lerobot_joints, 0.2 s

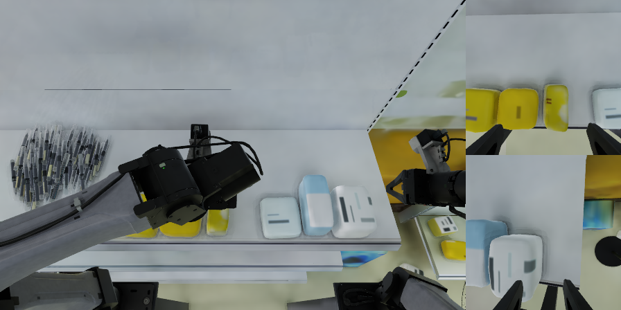R joints -22 62 54 -66 -18 -18, 216 -336 149, 35 21 -91, 2 -98 -22, 43. L joints -62 81 76 -70 -25 -58, 205 92 195, 49 1 -87, 0 -100 -1, 87. Camera -17 31 715, 49 0 -87, 0 -100 0
{"right_j1.pos": -22.4, "right_j2.pos": 61.6, "right_j3.pos": 53.9, "right_j4.pos": -66.3, "right_j5.pos": -18.2, "right_j6.pos": -18.1, "right_grip.pos": 47, "left_j1.pos": -62.1, "left_j2.pos": 81.4, "left_j3.pos": 76.1, "left_j4.pos": -69.6, "left_j5.pos": -25.4, "left_j6.pos": -58.3, "left_grip.pos": 95}

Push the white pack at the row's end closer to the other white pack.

{"right_j1.pos": -20.1, "right_j2.pos": 58.8, "right_j3.pos": 59.2, "right_j4.pos": -63.3, "right_j5.pos": -10.4, "right_j6.pos": -17.1, "right_grip.pos": 92, "left_j1.pos": -62.1, "left_j2.pos": 81.4, "left_j3.pos": 76.1, "left_j4.pos": -69.6, "left_j5.pos": -25.4, "left_j6.pos": -58.3, "left_grip.pos": 96}
